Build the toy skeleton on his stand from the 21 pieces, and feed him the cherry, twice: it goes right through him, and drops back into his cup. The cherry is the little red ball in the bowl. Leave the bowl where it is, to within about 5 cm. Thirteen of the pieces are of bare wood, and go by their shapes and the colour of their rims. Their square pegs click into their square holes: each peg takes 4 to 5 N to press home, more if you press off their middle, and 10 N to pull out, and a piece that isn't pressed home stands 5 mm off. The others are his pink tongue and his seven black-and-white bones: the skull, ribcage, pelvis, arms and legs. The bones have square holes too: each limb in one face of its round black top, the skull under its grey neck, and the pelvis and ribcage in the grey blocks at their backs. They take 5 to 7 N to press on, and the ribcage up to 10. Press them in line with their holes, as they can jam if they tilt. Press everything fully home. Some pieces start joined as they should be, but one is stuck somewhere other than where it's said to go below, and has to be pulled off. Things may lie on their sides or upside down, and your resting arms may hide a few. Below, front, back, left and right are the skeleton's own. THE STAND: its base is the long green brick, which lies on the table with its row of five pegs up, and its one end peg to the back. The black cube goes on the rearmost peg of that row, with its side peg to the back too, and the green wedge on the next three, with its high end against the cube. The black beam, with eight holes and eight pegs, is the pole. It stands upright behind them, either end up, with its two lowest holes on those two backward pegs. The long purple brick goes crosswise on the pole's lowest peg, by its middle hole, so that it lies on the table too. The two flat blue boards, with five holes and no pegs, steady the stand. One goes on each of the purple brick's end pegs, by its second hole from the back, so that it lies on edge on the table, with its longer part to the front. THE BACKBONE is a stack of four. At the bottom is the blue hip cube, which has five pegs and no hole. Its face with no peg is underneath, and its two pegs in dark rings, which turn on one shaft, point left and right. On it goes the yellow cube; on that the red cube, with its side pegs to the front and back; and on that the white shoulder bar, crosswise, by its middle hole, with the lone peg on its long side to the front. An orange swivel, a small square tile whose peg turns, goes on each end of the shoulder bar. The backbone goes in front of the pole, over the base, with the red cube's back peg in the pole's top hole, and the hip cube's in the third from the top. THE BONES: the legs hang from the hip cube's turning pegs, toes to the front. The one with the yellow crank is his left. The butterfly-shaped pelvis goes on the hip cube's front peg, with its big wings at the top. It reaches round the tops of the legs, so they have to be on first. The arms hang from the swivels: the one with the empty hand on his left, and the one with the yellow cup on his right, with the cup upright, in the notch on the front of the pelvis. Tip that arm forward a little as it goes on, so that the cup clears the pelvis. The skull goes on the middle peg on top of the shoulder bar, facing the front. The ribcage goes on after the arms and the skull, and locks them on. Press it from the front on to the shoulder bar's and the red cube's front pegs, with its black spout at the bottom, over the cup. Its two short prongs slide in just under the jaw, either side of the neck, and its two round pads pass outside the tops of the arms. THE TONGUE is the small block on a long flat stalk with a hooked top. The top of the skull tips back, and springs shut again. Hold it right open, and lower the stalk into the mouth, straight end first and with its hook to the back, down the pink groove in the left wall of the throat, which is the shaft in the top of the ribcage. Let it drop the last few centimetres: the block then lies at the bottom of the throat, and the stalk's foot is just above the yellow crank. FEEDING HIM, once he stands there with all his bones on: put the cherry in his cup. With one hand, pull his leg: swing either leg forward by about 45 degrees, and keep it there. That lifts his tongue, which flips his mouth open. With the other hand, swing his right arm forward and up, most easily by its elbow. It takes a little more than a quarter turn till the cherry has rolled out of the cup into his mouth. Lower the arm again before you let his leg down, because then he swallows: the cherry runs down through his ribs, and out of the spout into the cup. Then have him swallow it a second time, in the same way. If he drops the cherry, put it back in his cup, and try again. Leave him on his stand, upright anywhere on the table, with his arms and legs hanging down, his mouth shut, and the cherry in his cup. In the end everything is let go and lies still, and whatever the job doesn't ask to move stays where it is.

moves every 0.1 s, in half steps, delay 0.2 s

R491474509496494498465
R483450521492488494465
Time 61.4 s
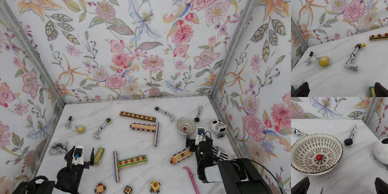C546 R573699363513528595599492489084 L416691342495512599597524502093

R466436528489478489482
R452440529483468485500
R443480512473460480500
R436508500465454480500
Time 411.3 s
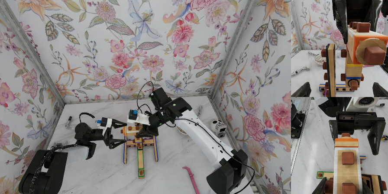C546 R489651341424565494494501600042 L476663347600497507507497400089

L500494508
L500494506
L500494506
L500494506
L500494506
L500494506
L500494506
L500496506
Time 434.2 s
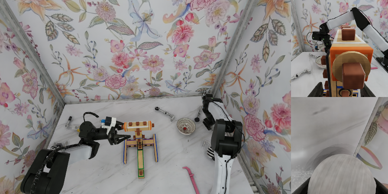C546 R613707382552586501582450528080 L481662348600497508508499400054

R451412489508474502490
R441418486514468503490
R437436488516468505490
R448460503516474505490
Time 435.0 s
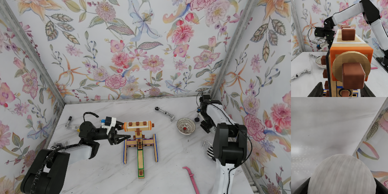C546 R604701374549587508576453545080 L481662348600497508508499400054

R477468523518490503490
R481472519516492503490
R481478515514492503490
R481478513514494503490
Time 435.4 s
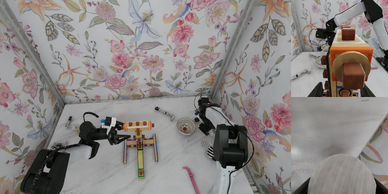C546 R602702374549587512574452547080 L481662348600497508508499400054

R481470517514494503490
R483462519516496503490
R485460519516496503490
R485460517514496503490
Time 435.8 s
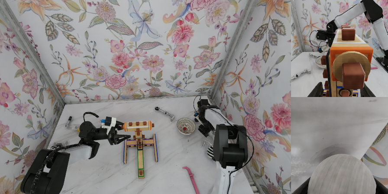C546 R602705374548587513574452547080 L481662348600497508508499400054

R485462515512496503490
R485462515512496503490
R485462515512496503490
R485462515512496503490
R485462515512496503490
R485462515512496503490
R487466513512496503490
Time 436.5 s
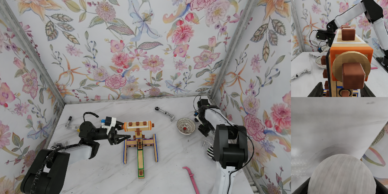C546 R601704374548587514574452547080 L481662348600497508508499400054

R491474511508498502490
R498488508
R500496506
R500498506
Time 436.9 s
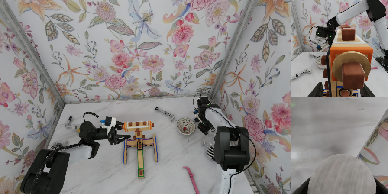C546 R600700375547586518573450546080 L481662348600497508508499400054

R500498506
R500498506
R500498506
R500498506
R500496506
R500496506
R502498504
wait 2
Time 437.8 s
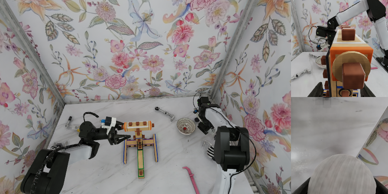C546 R600699376547586519574450546080 L481662348600497508508499400054

hold
R500514502
R500524502498502502490
R500524502
R500532502
R500536502
R502542502496502502490
R500542498494502502490
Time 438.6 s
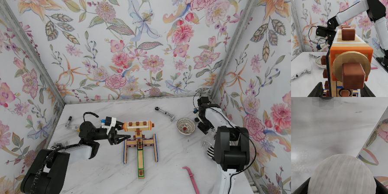C546 R600700376546586519574450546080 L481662348600497508508499400054

R500544496494502502490
R502544494
R502546494
R502546492494502502490
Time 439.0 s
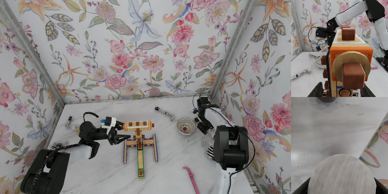C546 R600701377546587519574451546080 L481662348600497508508499400054

R501544490492502501490
R501540488492502501490
R503536488494502500490
R503534488494502500490
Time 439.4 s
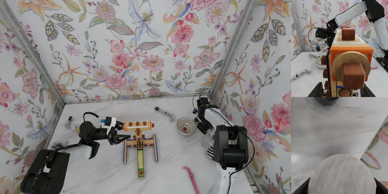C546 R599703378546587520574451546080 L481662348600497508508499400054

R503536488494502500490
R503534488494502500490
R503534488492502500490
R503532486492502500490
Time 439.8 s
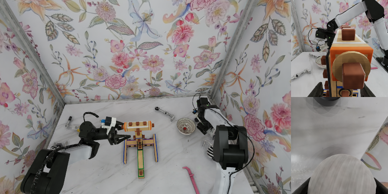C546 R599703378546587520574450545080 L481662348600497508508499400054

R503532486492502500490
R503532486492502500490
R503532486492502500490
R503532486492502500490
R503530488494502500490
R502522492
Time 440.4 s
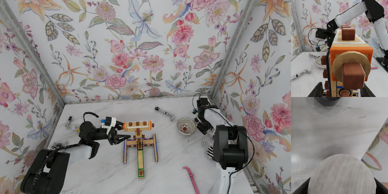C546 R599705377546587518574451546080 L481662348600497508508499400054

R502508498
hold
hold
hold
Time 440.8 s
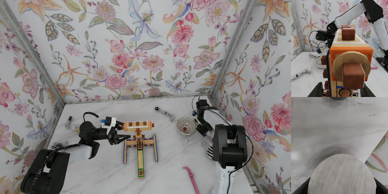C546 R599707376546587517574452547080 L481662348600497508508499400054

hold
hold
hold
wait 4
R502502498498500500514
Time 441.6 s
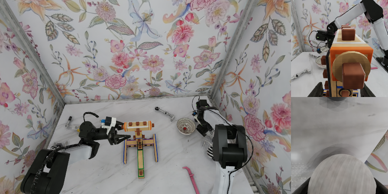C546 R599707376546587518574452546080 L481662348600497508508499400054

R500502498498500500514
R500502498498500500512
hold
hold
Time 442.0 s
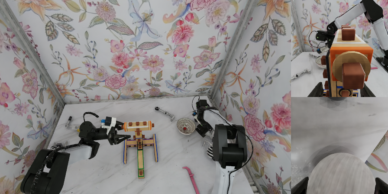C546 R600707376546587517574452546092 L481662348600497508508499400054

hold
R486474495
R473448490
R461424490
R452400495
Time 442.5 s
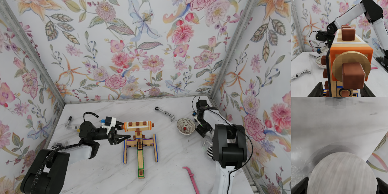C546 R599707375546588515575453547092 L481662348600497508508499400054

R462386492505500508500
R473380484503500516500
R499400476496502530488
R514426469489502541488
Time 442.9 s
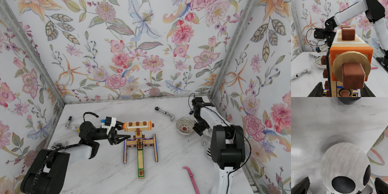C546 R593695374543589514575456548090 L481662348600497508508499400054

R530450462487502551494
R528464462489498553500
R506478470491494544500
R493486480493490542500
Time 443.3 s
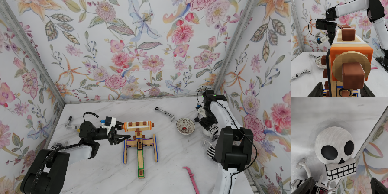C546 R600689371528596509585471544081 L481662348600497508508499400054

R491490485498488540500
R495490492500490538500
R501490490502492534500
R496494496502492528500
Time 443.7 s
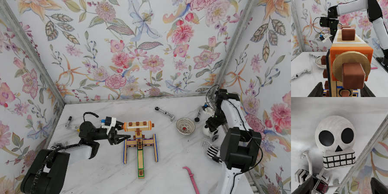C546 R603689368513599507588486545081 L481662348600497508508499400054

R490498499504492524500
R488502503505492522500
R492504503505492520500
R492502503505494516500
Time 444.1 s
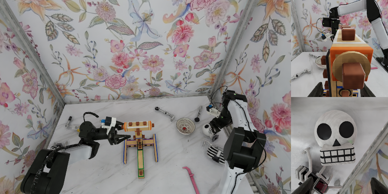C546 R604690367503600507589494545081 L481662348600497508508499400054

R490500503503494514500
R486496503503494512500
R486496503503494510500
R488496503503494508500
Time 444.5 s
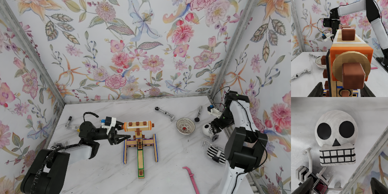C546 R605691367500600507589497545081 L481662348600497508508499400054

R490494503503494508500
R490494501503494508500
R490496501503494508500
R490496501503494508500
R488494501503494508500
R488496499501496508500
R488496499501496508500
R488496499501496508500
R490496501503496508500
R486516505498490506500
R485538511494484504500
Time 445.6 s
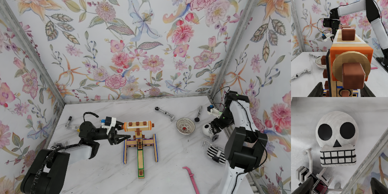C546 R604691367499600507589497546081 L481662348600497508508499400054

R485558509494486502500
R490562507496488502500
R490544505500492500500
R493530510504492500500
